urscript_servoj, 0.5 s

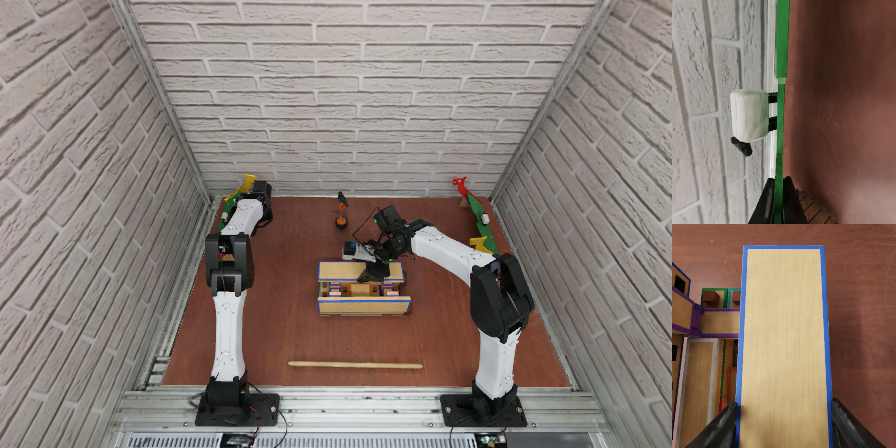R joints 30 113 88 -45 -29 -56, 349 -11 110, 1 57 -82, 100 0 1, 63. L joints -1 143 124 -57 -49 9, 528 426 84, 16 75 -64, 2 -65 -76, 4. Camera -118 65 903, 63 0 -78, 0 -100 0
servoj([0.5182, 1.9790, 1.5420, -0.7799, -0.5084, -0.9730]) # right
rq_move(82) # right
servoj([-0.0163, 2.4886, 2.1593, -0.9906, -0.8596, 0.1567]) # left
rq_move(244) # left

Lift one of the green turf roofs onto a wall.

servoj([0.5141, 1.9843, 1.5806, -0.8372, -0.5070, -0.9816]) # right
rq_move(193) # right
servoj([-0.0169, 2.4772, 2.2827, -1.1318, -0.8628, 0.1574]) # left
rq_move(255) # left
